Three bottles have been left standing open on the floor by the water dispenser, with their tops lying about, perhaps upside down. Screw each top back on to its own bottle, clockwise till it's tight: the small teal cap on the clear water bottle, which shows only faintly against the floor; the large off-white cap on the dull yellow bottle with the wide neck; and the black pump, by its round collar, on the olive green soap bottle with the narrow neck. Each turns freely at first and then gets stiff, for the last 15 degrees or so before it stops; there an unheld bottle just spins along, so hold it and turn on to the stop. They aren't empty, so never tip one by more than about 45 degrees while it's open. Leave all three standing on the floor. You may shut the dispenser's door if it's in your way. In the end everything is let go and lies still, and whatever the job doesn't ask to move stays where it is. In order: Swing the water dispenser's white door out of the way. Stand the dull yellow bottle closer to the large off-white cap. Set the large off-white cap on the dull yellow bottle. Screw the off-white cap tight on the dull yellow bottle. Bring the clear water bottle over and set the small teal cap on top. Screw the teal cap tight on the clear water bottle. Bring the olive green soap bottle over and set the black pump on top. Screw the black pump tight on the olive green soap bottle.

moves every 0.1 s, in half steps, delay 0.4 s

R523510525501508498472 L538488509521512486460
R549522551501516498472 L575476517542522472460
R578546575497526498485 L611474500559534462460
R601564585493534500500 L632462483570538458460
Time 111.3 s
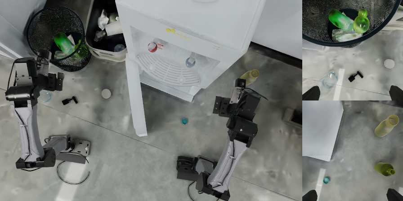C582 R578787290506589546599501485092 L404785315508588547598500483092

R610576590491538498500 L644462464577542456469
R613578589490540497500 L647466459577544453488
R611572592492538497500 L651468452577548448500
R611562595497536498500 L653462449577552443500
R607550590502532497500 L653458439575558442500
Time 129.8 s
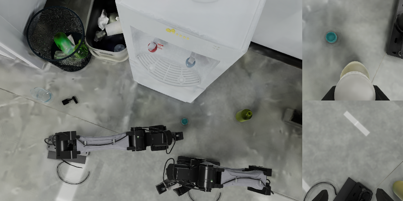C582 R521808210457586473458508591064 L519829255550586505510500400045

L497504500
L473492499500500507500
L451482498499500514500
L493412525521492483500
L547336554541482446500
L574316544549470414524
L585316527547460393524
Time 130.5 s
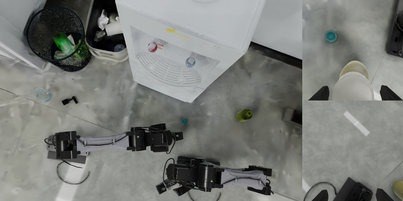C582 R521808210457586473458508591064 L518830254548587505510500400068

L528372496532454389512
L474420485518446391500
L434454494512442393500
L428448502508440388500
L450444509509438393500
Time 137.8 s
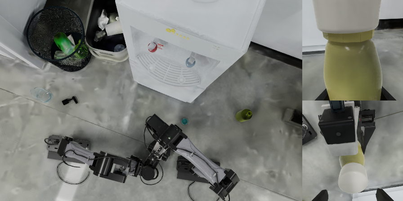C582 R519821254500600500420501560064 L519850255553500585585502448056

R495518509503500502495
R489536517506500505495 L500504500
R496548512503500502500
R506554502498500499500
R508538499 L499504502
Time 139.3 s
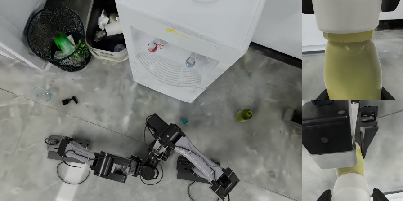C582 R519828255501600500420501560054 L520850255552500585585501448056

R500498500502500501492
R500498500500500500495
R500500500500500500495
R500516500500524500506
R500532500500546500500
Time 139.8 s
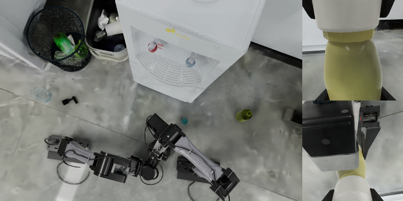C582 R519829255500600500420500560044 L520850255552500585585501448056

R500528500500584500500
R500528500497612498500
R500528500494630495500
R501526498494640495500
R499522502494642495500
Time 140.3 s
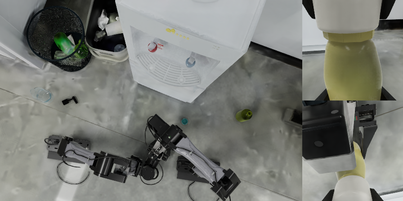C582 R519829255498600502426498567044 L520850255552500585585501448056

R497516500495644496500
R497514500495646496500
R499516502495648496500
R499516502495648496500
R499516502495648496500
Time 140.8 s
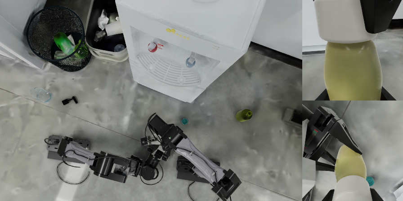C582 R519830255498600502498498600044 L520850255553500585585502447056

R501516498494648495500
R502514497494648495500
R501510498494626495500
R500508500495604496500
R500508500494574495500
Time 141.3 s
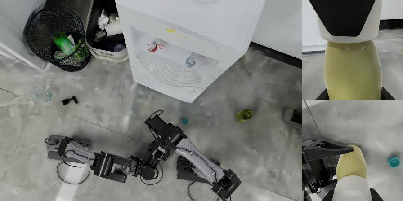C582 R519830255498600502567500574044 L520850255553500585585501447056

R500508500494554495500
R500508500495544496500
R500508500495538496500
R500508500495536496500
R500506500495532496500
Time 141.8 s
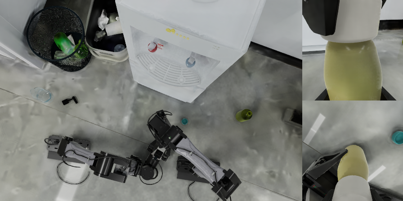C582 R519831255498600502595501531044 L520850255554500584584501446056

R500506500495530496500
R500506500495528496500
R500506500495526496500
R500506500495526496500
R500506500497526498500
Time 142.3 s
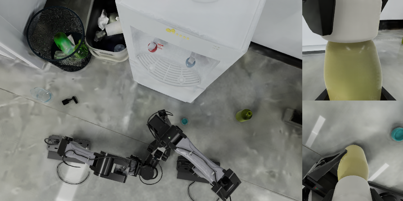C582 R519831255499600501597501525044 L520850255554500584584500446056

R500506500497524498500
R500506500497524498500
R500504500497524498518 L499498502500496503537
R500500500497524498518 L499498502500496503537
R513494490493516492512 L502484501501496498531
R526482479491504485500 L506456499499496489500
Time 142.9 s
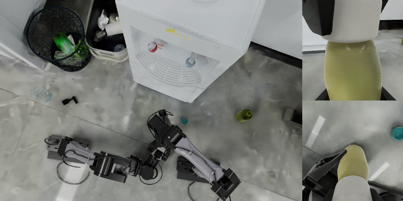C582 R519831255499600501597501524044 L520850255554500584584500446056

R527450485495504486500 L499450484499502492500
R521420496500506490500 L489446471499506494500
R510408533518526499500 L471440452502510501500
R509416557530544503500 L460436437504514505500
R531450562533562500500 L448414443500510500460
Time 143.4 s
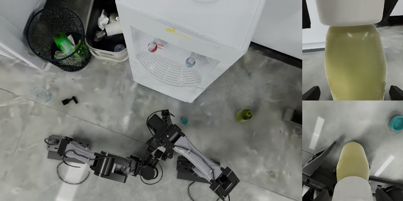C582 R520831254502600497599499511062 L519853255554501584584504446091

R549476561534570496500 L439396458496504492460
R561498549530572498500 L432366506490490480479
R563512543530574500500 L428348541485482471500
R566538528526576502500 L420352567483476467500
R566558523520578503500 L411362583483472467500
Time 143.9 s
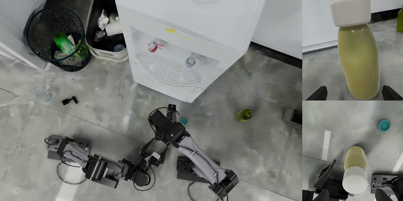C582 R520819261498600505599503484062 L510850247560504580579515440063

R560574541518576499500 L398384596485470471500
R550576563516572495500 L390400600486470472500
R536574578515554491500 L380418600488470476500
R527574579508538486500 L373430599488470476500
R523556553505518486500 L368448596489472479500
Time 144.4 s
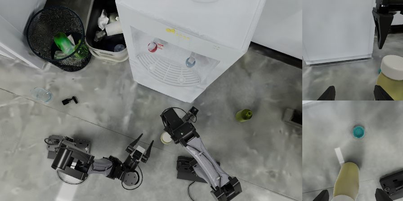C582 R532828263504599510577504436062 L495827256553504585585501447052

R522538527505506486500 L363464594489472481500
R520514513507498488500 L365490588485476491500
R519504512507496488500 L369510581478480499500
R516498512506494489500 L370526571465484509500
R517498511506494489500 L369540566453486519500
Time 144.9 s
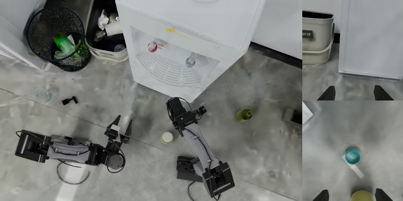C582 R538844272510599505551499414062 L471815277536505593593487465052

R518498509506492489500 L369528549435484523500
R517498508506492489500 L373506531421480520500
R515498507505492491500 L390470506413480509500
R509498505503492492500 L397464484406482504500
R506498502501494496500 L414466461403490498500
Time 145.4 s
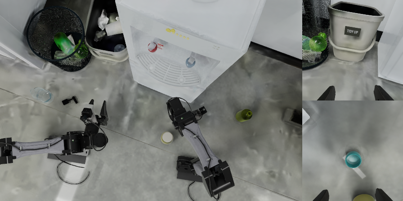C582 R538845272511599506549500413062 L438819296511527596599488492052

L429466448402500493500
L427450464418506485500
L418432485436508481500
L399432503465508483500
L389438513487510487500
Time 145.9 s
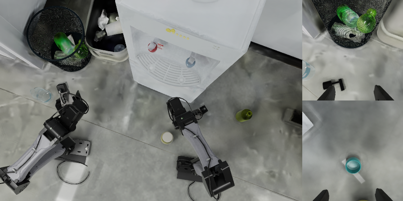C582 R540845273515599508551499414062 L416812300486570570597496523052

L391460507502508497500
L397462506515506504500
L438474505516510505500
L465480509516510505500
L491476518518514506500
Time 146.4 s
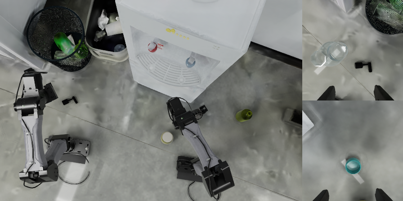C582 R540845273515599508552499415062 L386806300484594530589501545052

L499474522519514505500
L497472523521512506500
L497470523521510506500
L499470524520508507500
L497470523520508507500
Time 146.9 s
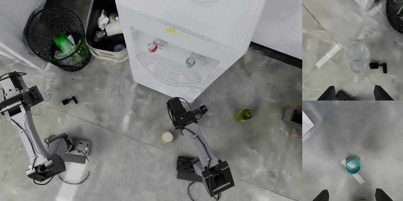C582 R540845273515599508552499415062 L378808297485595527589501546052

L499470522520506507500
L499472517518506506500
L500476510514504505500
L501484506508502503500
L499490504
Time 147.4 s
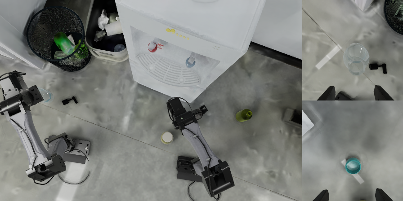C582 R540845273515599508552499415062 L378808298485595529590501544052

L499494504
L499494502
hold
hold
hold
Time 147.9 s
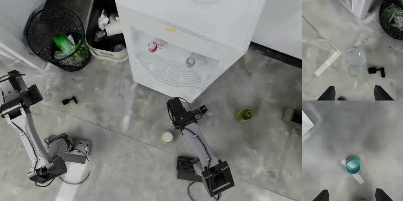C582 R540845273515599508552499415062 L378805299484592535591500542052

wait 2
R499522514506498502500 L492518517503500502500
R498544529514498505500 L484534533508500503500
R502562527511498506500 L483550532506500502500
R503566525509498505500 L486562525500498500500
R501560521504498501500 L493558515497500498500
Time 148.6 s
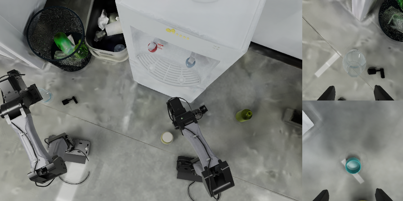C582 R540845273515599508552499415062 L377804300483592536591500542052

R502556514500498500500 L497554508492500497500
R503542510 L499542502492498497500
R504530505500500500500 L500532500
R502520507 L500524500
R500514510 L500522497
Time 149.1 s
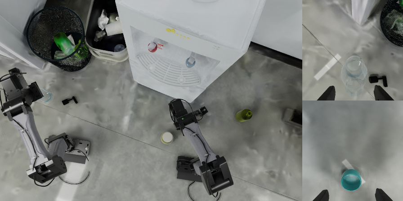C582 R542855273514599508552500414062 L375811303483591538591500542052

R500514507 L501524496
R500512507 L501524496
R500512507 L501520496
R501512506 L500512497
R501510506501498498460 L498504499500500500460
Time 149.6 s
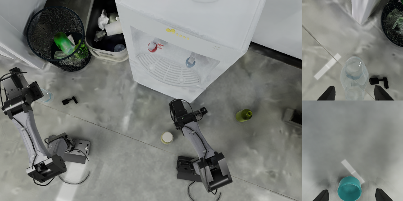C582 R542858273514599508552499414062 L375813304483591537591500542052

R500506503501498498460 L500502500500500500460
R500502503501498498460 L500500500500500500467
R500502503500500500471 L501500498500500500475
R500502503500500500471 L501500498500500500475
R502502501500500500471 L500500500500500500475
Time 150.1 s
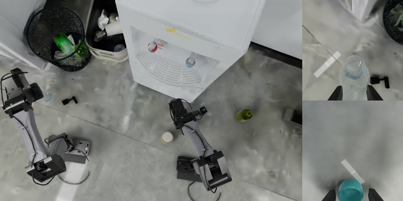C582 R542859274514599508552499414037 L375815304484592535591500542029

R509474489495502496490 L505488491497500498490
R514448478490504493490 L508476483492500497490
R509416489504506495490 L512460484492502497490
R502388507520506497490 L514444485494504498490
R494364518540508503490 L529434492500512500490
R493356520549508505490 L542432497502518501490
R484338518565506514490 L565440497502528501490
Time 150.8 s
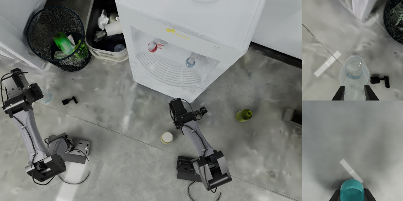C582 R543857273515599505552496415030 L376815303485593533591500542025

R477322520579502523490 L577444498502534501490
R462306524594492535490 L592450498503542500490
R449296527604484542490 L602450498506546502490
R430298535610472544490 L611456500509552502490
R412300543614464545490 L616460501512556501490
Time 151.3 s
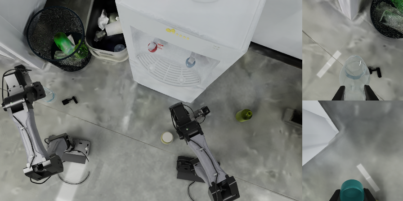C582 R538832278506592539551531420030 L385806304490593535596500529025

R393332541613454534490 L615468495511554499490
R379346536614448529490 L614474492512554497490
R372378523608444520490 L613480488512552497490
R370392509605440518490 L609486490512548497490
R374414494593436513490 L600492491511544496490
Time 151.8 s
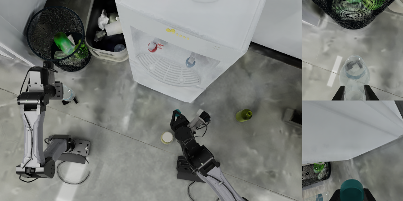C582 R525802281472551582550580467030 L409804306503593536600500491025

R379430483583436511490 L592498495511538496490
R403452488561446509490 L579504503509532495490
R422466496545456507490 L575506507509528495490
R453458499533470510490 L551510506505520496490
R473444499527482514490 L534512501503514500490
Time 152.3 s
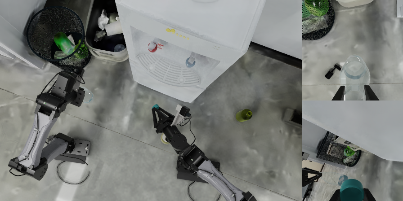C582 R504803285446519582553583517030 L429804302516593534591500459025

R486432495525488517490 L517506501504508498490
R490438493519490515490 L512498504504504498490
R492446494517492513490 L508492509505502496490
R494450495516494512490 L507486510506502495490
R494450495516494512490 L508486509505502496490
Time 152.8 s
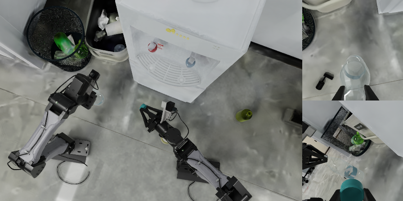C582 R493809286431512571552577537030 L439809300520593531584500445025

R495452494513494513490 L507486508505502496490
R496456495511496511490 L507488508505502496490
R498464496510498510490 L505488506505502496490
R500470497508498506490 L504488505
R500476497506500505490 L503490502
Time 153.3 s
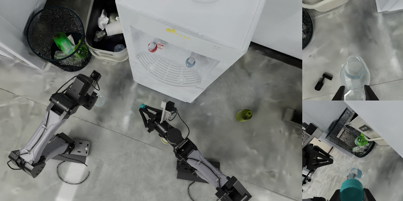C582 R493807286430510570550577540030 L440809300521593531583500445025

R498484499 L503490502
R499492502 L502490501
R499496502 L502492501
R499496502 L502494501
R499496502
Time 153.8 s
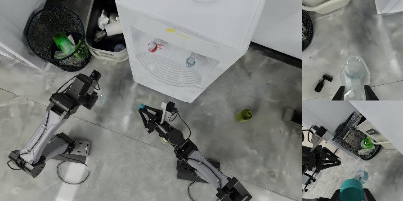C582 R492802285428503569546577544029 L440809301521592532583500445025

R500496503
R502496504
hold
hold
hold
hold
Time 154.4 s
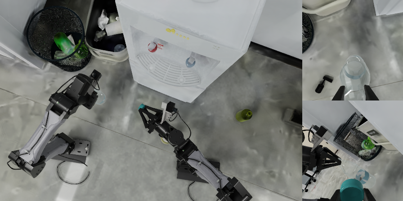C582 R492802285428503569546577545029 L440808301522592532583500444025

hold
L502508504501500498490
L505518509504500498490
L505528506
R500504500 L502542501
R500504500 L493548492496498502490
L491544488495498504490
R502504501 L493532490
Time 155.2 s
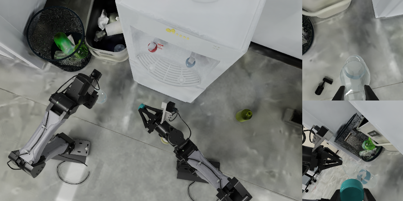C582 R492801285428502569546577545029 L442808303524591534583500444025

L493524492
L493518492
L493518492
L493518490
L493518490
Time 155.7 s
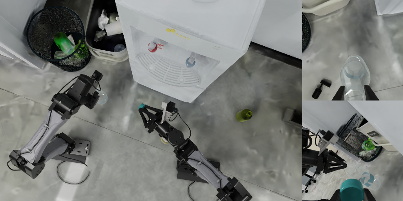C582 R492801285428502570546577545029 L441813302523592533583500444025

L493516492498498503528
L496508495499500502528
L498504499499500502523
L495508496
L496512495495500504500
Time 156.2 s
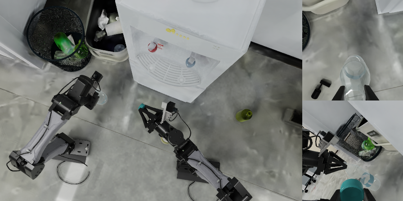C582 R492802285428503570546577544029 L441814302523592533583500444027

L496512495495500504500
L496510495
L497508498
L486504479490500507500
L475500463484500511500
